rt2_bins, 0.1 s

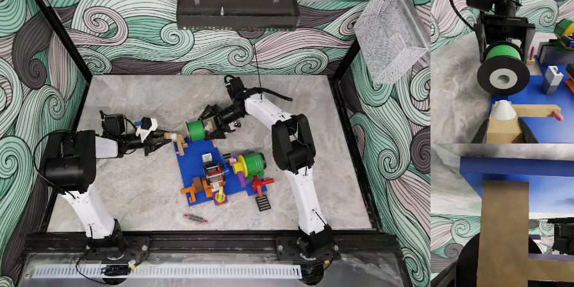R 411 35 84, -22 83 -51, -96 -28 -6, 83. L 372 169 87, 28 -94 -22, -96 -29 0, 30. Camera -90 0 890, 48 -1 -88, 0 -100 1

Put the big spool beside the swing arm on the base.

0 128 128 128 128 128 128 140 128 128 128 128 128 128 254
